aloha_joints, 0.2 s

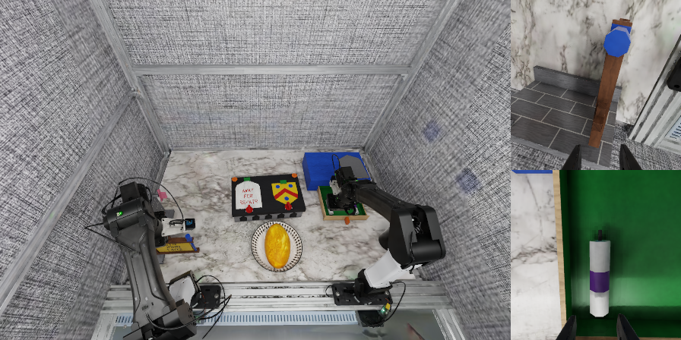R joints 6 95 59 -40 0 6, 327 -270 67, 26 1 -97, 0 -100 -1, 33. L joints 26 59 72 -91 -2 105, 137 377 233, 20 11 -97, -96 -19 -21, 30. Camera -133 81 889, 63 -1 -77, -1 -100 0
[0.458, 1.032, 1.264, -1.592, -0.028, 1.832, 0.33, 0.111, 1.665, 1.022, -0.694, 0.005, 0.106, 0.36]

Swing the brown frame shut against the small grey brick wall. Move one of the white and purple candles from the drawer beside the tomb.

[0.464, 1.016, 1.180, -1.517, -0.027, 1.832, 0.32, 0.106, 1.734, 0.983, -0.590, 0.014, 0.108, 0.36]
